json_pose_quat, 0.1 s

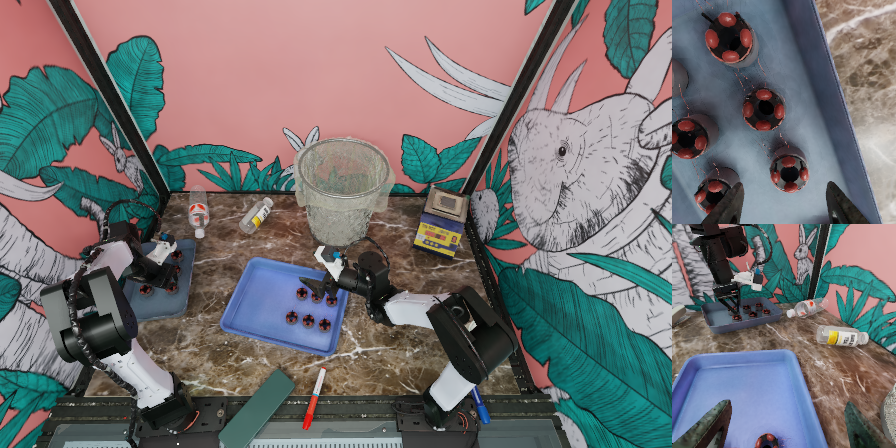R 321 10 169, 43 89 -17, 90 -42 5, 80. L 340 439 60, 25 -5 -97, -22 -98 0, 54. Camera -125 -23 900, 63 -4 -77, -1 -100 4
{"right": {"position": [0.321, 0.010, 0.169], "rotation": [0.328, -0.635, -0.424, -0.556], "gripper": 0.080}, "left": {"position": [0.340, 0.439, 0.060], "rotation": [0.012, 0.986, -0.110, 0.126], "gripper": 0.054}}

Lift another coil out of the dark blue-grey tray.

{"left": {"position": [0.333, 0.436, 0.035], "rotation": [0.017, 0.987, -0.106, 0.117]}}
